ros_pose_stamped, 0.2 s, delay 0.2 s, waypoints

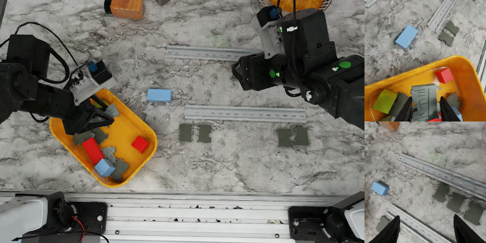R 323 -115 123, 49 43 -76, 38 -89 -26, 68. L 217 199 102, 7 -60 -80, -85 -46 27, 35. Camera 7 -6 712, 30 6 -95, 2 -100 -5
right_pose: {position: {x: 0.3225, y: -0.1150, z: 0.1230}, orientation: {x: -0.926, y: -0.144, z: -0.294, w: 0.186}}
right_gripper: {position: 0.0683}
left_pose: {position: {x: 0.2170, y: 0.1985, z: 0.1022}, orientation: {x: 0.835, y: -0.449, z: 0.183, w: 0.258}}
left_gripper: {position: 0.0354}

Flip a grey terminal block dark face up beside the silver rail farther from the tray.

right_pose: {position: {x: 0.3071, y: -0.0853, z: 0.1585}, orientation: {x: -0.822, y: -0.255, z: -0.408, w: 0.304}}
right_gripper: {position: 0.0691}
left_pose: {position: {x: 0.2215, y: 0.1754, z: 0.1570}, orientation: {x: 0.841, y: -0.303, z: 0.204, w: 0.399}}
left_gripper: {position: 0.0225}
